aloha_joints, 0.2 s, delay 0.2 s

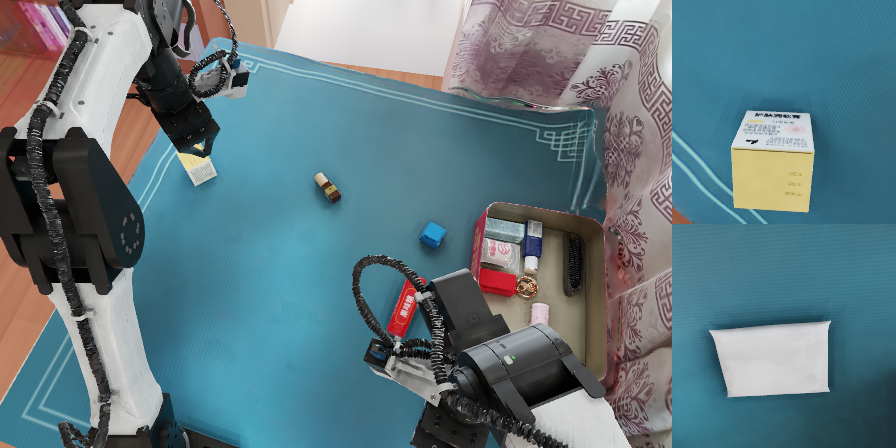R joints 37 79 56 -69 1 -45, 169 -107 104, -1 -4 -100, 99 -13 -1, 90. L joints 17 129 122 -79 1 55, 431 363 116, 6 0 -100, -60 -80 -4, 72. Camera 94 18 699, 40 13 -91, 30 -95 0
[0.303, 2.254, 2.123, -1.384, 0.016, 0.953, 0.77, 0.645, 1.373, 0.978, -1.212, 0.021, -0.788, 0.96]

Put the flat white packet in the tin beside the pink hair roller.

[0.331, 2.314, 2.209, -1.469, 0.005, 1.020, 0.82, 0.683, 1.342, 0.951, -1.224, 0.047, -0.811, 1.00]
